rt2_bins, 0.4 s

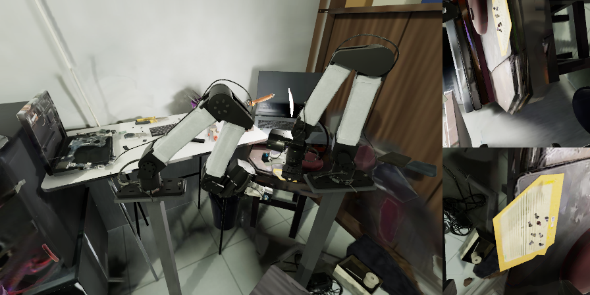R 138 -202 62, 38 -17 -91, 84 -34 41, 75. L 107 -41 56, 68 -62 -40, -27 30 -92, 43. Camera -515 125 589, 85 -6 -52, -7 -100 0

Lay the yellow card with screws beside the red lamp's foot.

0 129 129 128 128 128 128 50 128 128 129 128 128 128 137
